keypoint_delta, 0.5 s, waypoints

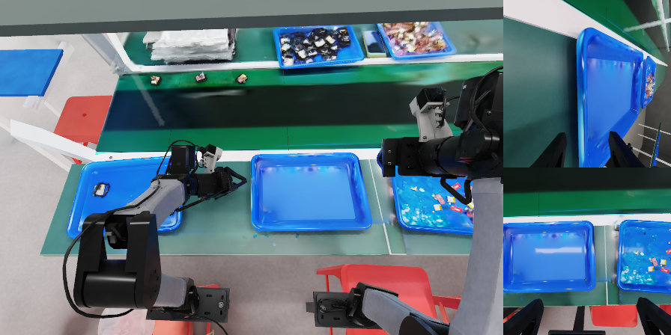R 285 470 257, 1 88 47, 100 0 -2, 92. L -69 705 313, 75 60 28, 62 -79 0, 42. Camera 772, -4 89 46, 100 4 0

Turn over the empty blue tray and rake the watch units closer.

L538539517500504486506498486
